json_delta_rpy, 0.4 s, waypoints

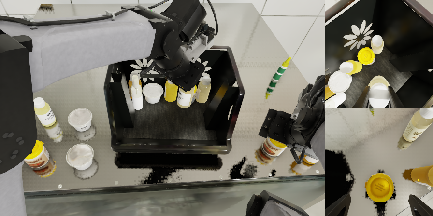R 201 -367 91, 47 -32 -82, -57 -82 0, 85. L 343 -137 159, 36 -46 -81, -77 -64 1, 27. Camera -74 3 556, 63 -12 -76, -12 -99 5

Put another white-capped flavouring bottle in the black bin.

{"right": {"position": {"x": 0.4, "y": 0.3, "z": 0.1}, "rotation": {"roll": 0.1, "pitch": -0.1, "yaw": 0.1}, "grip": 0.93}, "left": {"position": {"x": 10.0, "y": -31.3, "z": -14.0}, "rotation": {"roll": -2.7, "pitch": -2.9, "yaw": -3.8}, "grip": 0.00}}
